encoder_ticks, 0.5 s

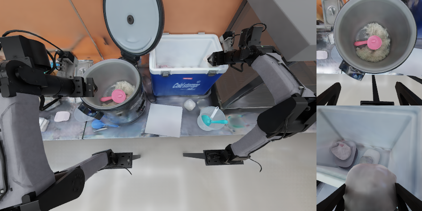R joints -1 109 102 -41 -14 -8, 518 -276 409, 66 24 -71, 24 -97 -10, 75. L joints 12 77 99 -83 6 10, 278 358 494, 47 2 -88, 2 -100 -1, 92. Camera 30 67 882, 40 -2 -92, -3 -100 1
2036,3285,3210,1587,1889,1958,75,2189,2923,3172,1099,2112,2167,92

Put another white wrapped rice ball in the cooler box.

2067,3441,3361,1592,1991,1994,73,2189,2923,3172,1099,2112,2167,92
